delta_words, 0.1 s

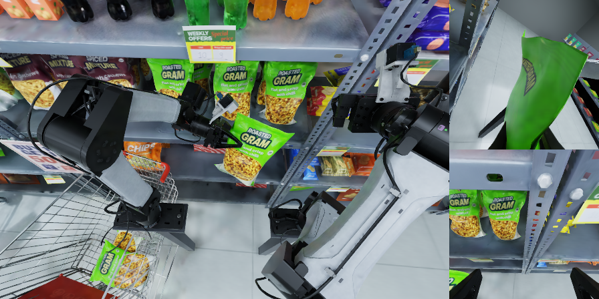R 287 333 316, 3 52 85, 100 -3 -2, 95. L 40 510 331, 92 24 -31, -15 -54 -83, 29. Camera 651, 0 86 51, 100 0 0

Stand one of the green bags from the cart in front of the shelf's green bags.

R right 0 L right 36 up 19 away 36 tipaway 10 cw 1 tipright 7 close 3
